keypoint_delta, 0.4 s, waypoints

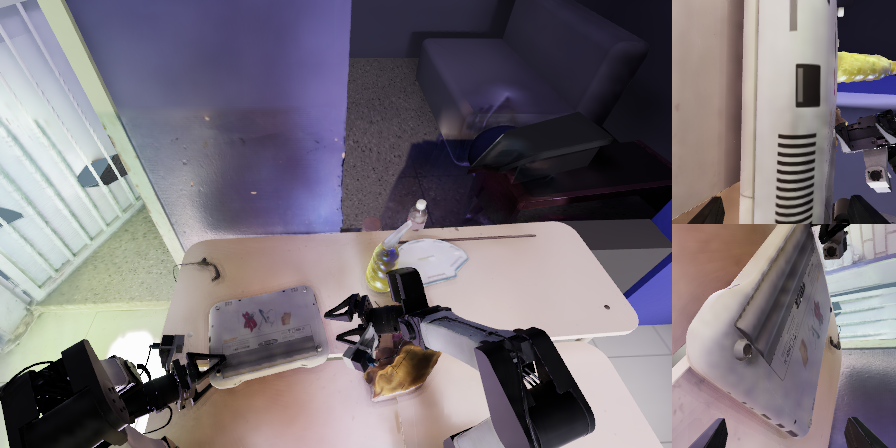R 14 727 366, -90 43 8, -38 -86 33, 70. L -242 779 291, 79 32 53, 29 -95 13, 70. Camera 800, 1 73 68, 100 -2 0

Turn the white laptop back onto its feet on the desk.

R500500500502504499498496502 L508501503495503503504488505
